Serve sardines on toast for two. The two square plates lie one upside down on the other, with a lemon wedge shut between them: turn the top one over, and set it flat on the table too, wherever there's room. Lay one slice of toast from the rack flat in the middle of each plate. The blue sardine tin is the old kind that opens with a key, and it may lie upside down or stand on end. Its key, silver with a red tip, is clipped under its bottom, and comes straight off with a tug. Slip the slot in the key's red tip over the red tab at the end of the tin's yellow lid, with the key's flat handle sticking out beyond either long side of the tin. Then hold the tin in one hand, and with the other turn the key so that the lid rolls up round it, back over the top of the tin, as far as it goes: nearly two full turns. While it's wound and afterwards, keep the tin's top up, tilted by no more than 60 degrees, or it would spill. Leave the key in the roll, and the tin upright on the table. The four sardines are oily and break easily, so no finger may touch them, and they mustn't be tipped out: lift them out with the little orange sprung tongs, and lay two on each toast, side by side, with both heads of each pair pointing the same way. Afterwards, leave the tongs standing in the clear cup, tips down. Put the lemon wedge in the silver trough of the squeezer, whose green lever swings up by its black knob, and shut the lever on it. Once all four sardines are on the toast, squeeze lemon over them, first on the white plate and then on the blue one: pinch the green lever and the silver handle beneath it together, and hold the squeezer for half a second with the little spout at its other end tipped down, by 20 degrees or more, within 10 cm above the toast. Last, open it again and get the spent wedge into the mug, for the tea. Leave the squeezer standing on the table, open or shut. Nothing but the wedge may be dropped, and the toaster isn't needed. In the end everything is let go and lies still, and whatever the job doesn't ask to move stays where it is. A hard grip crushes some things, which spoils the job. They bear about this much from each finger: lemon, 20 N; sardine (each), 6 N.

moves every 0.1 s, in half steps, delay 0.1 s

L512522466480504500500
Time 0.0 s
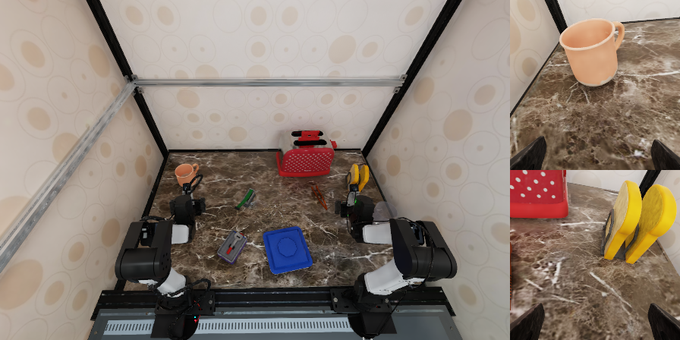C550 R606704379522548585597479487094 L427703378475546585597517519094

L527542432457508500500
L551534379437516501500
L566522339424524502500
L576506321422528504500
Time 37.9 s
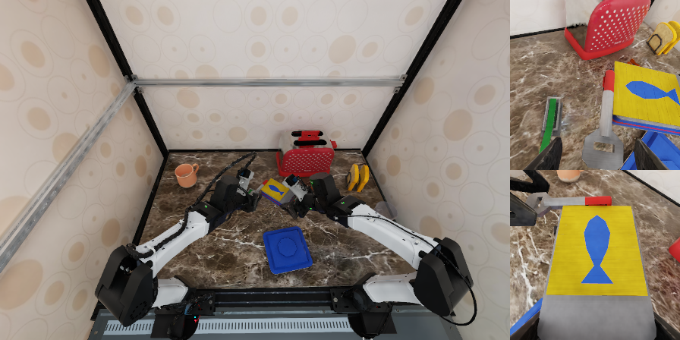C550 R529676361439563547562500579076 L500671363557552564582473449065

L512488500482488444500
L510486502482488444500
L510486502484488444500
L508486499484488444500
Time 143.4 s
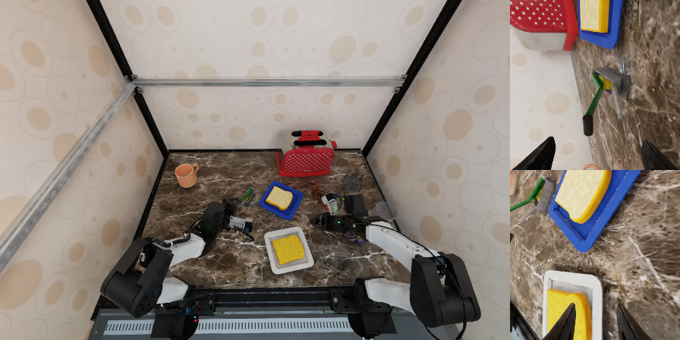C550 R560701355443570543581555519038 L479697365539546580478589459077

R574468664584520450500
R576460664586520453500
R574456662586520453500
R573452658586520453500
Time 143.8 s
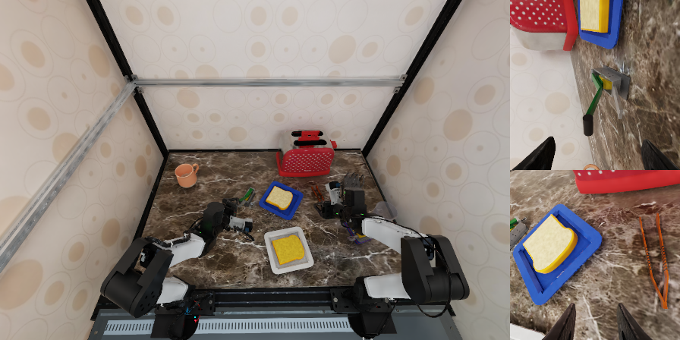C550 R570700375460561568592528528038 L479697365539546580478589459077

R559474633574516461500
R547494608563512467500
R532516569542508479500
R521528539525508486500
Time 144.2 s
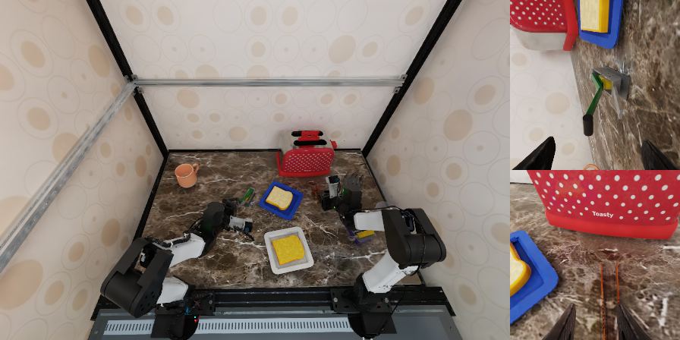C550 R576706389471549582595506530038 L479697365539546580478589459077

R514518521516506493500
R510518510511506496500
R509512506507506497500
R510510502505506497500
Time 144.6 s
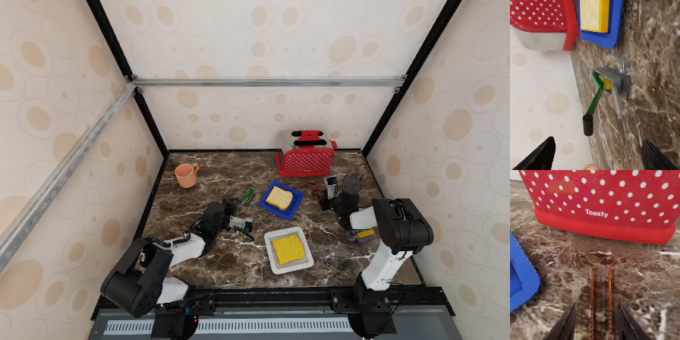C550 R577708392472547584595502530038 L479697365539546580478589459077

R510506500504506499500
R510506500504508499500
R510506500504508499500
R509508498502508498500
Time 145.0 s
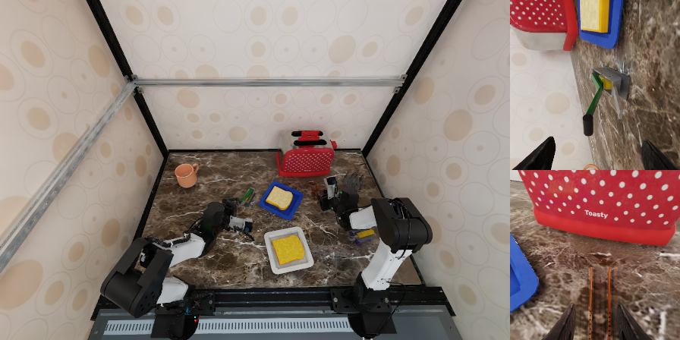C550 R577708392473545585595501530038 L479697365539546580478589459077

R507510497
R505508497
R502504500
hold
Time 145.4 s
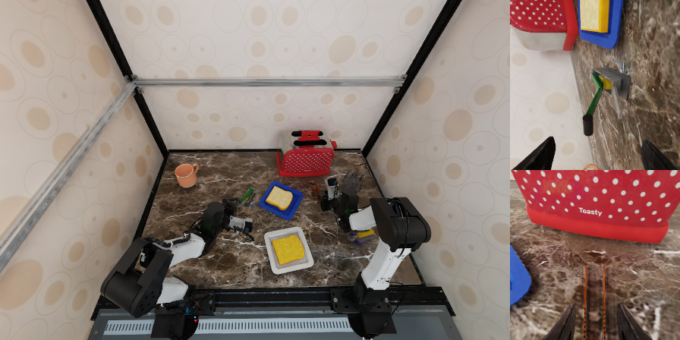C550 R578709392476545586596499527038 L479697365539546580478589459077

hold
hold
hold
R493512505
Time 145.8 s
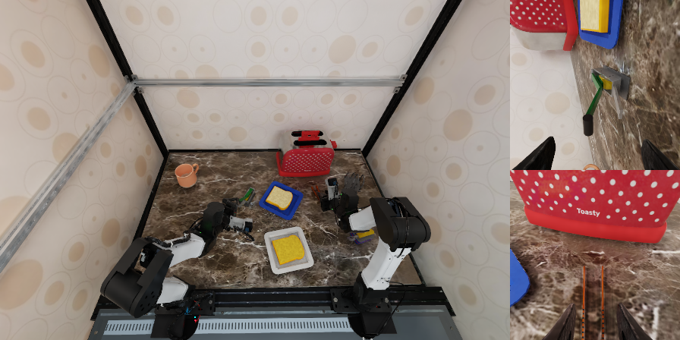C550 R578709392476545586596500527038 L479697365539546580478589459077

R490522510
R487526514
R485516518502496500500
R488496522508496501500
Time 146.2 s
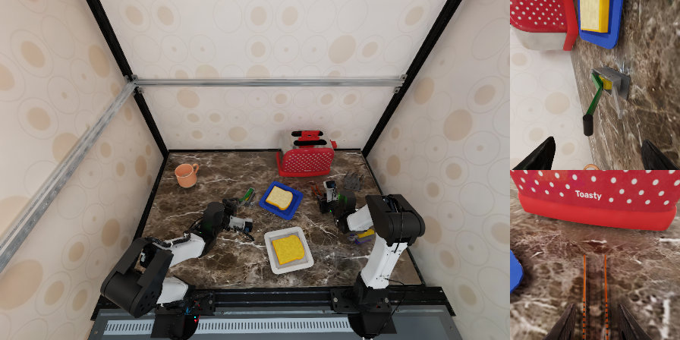C550 R578716391476549584596501527038 L479697365539546580478589459077

R490490523510498502500
R490494519508498501500
R491500515506498501500
R491496515506498501500
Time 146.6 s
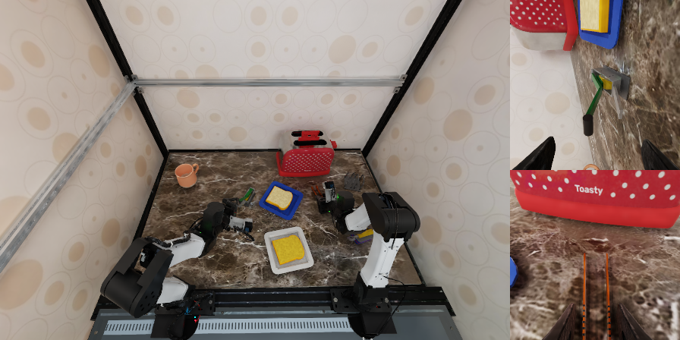C550 R578717392476548585596501526038 L479697365539546580478589459077

R491492515506498501495
R492494513506498501495
R492494513
R492494511
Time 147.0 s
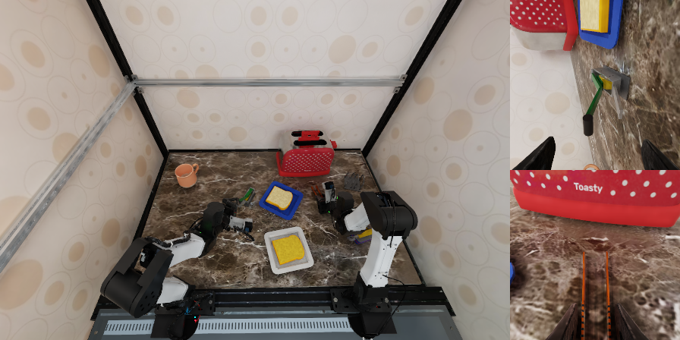C550 R578717393476546586596501526034 L479697365539546580478589459077

R492494509
R492494509
R492494509
R492494509
R492494509
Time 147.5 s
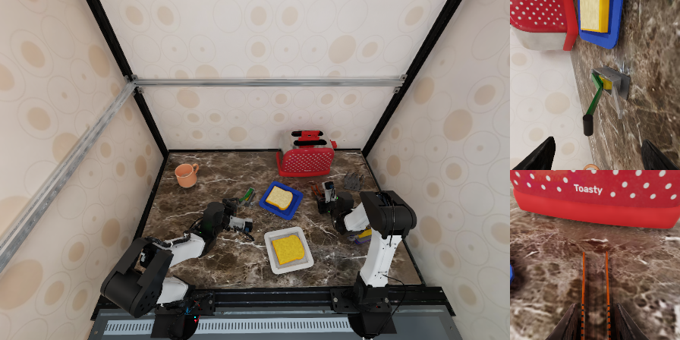C550 R577717394476546586596501526034 L479697365539546580478589459077

R495496505
R496498501
hold
hold
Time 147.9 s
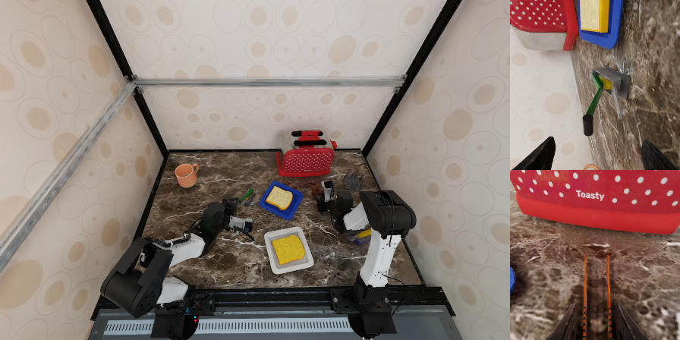C550 R577716394476545586596501527034 L479697365539546580478589459077

hold
hold
R500502500498500500491
R500502500498500500491
R500502500498500498495
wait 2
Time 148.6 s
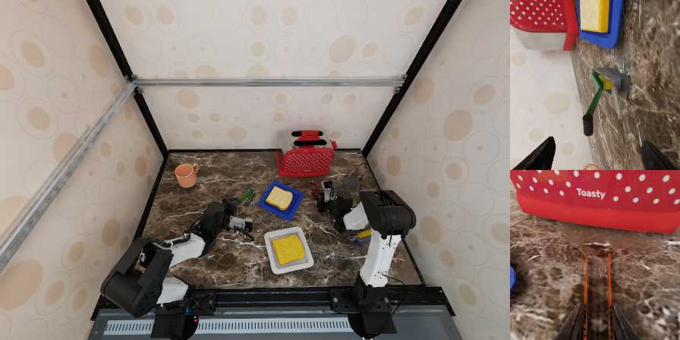C550 R576717394475546586596501527026 L479697365539546580478589459077

hold
R502496500502500500491
R502496500502500500491
R502496500502500500495
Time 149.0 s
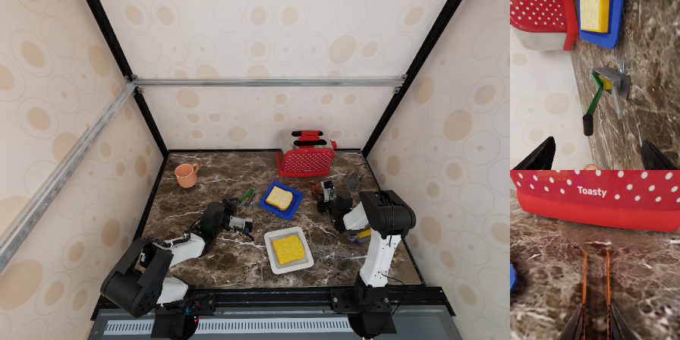C550 R576717394475546585596501527020 L479697365539546580478589459077

R502496500
R502496500
R502496500
R502496500
R502496500
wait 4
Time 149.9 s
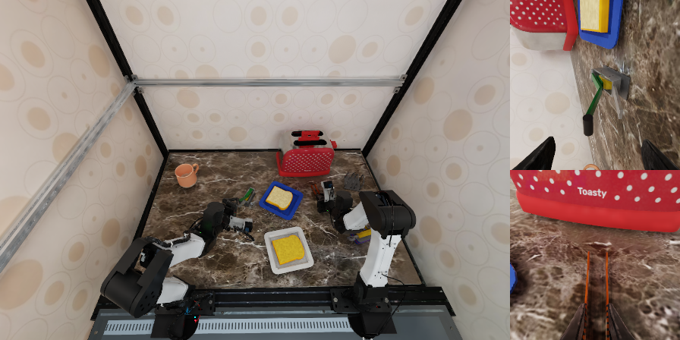C550 R576717394475545586596501527020 L479697365539546580478589459077

hold
hold
hold
hold
R500502498498500500512
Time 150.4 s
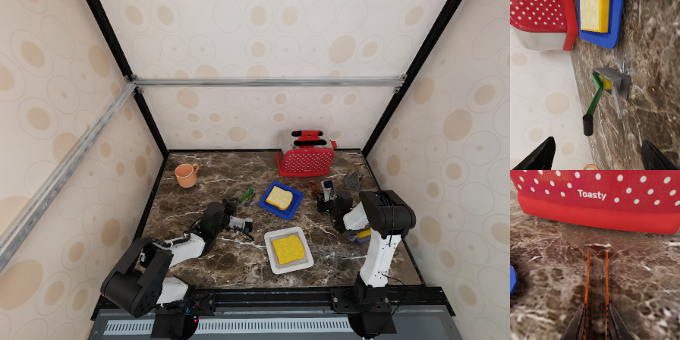C550 R576717394475545586596501527020 L479697365539546580478589459077

R500502498500500500512
R500502498500500500507
hold
hold
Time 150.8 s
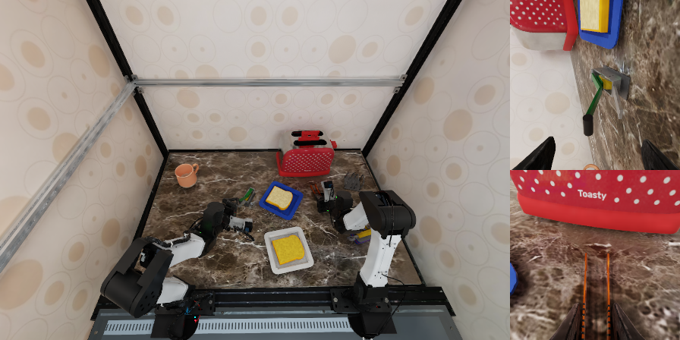C550 R576717394475545586596501527030 L479697365539546580478589459077

hold
R500496500492500497500
R500492500487500496500
R499490506483500495500
R499488516483500495500
